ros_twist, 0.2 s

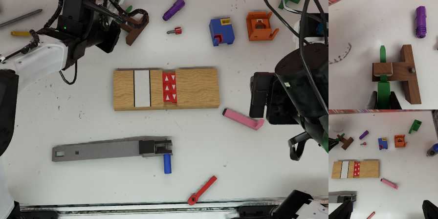R 207 -215 340, 64 0 -77, 0 -100 0, 92. L 484 81 50, 58 -42 -70, -59 -81 -1, 13. Camera 0 0 854, 31 -5 -95, -3 -100 4

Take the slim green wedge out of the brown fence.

right_twist: {linear: {x: 0.000, y: 0.000, z: 0.000}, angular: {x: 0.00, y: 0.00, z: 0.00}}
right_gripper: {position: 0.092}
left_twist: {linear: {x: -0.048, y: 0.035, z: -0.001}, angular: {x: 0.00, y: 0.00, z: 0.00}}
left_gripper: {position: 0.000}
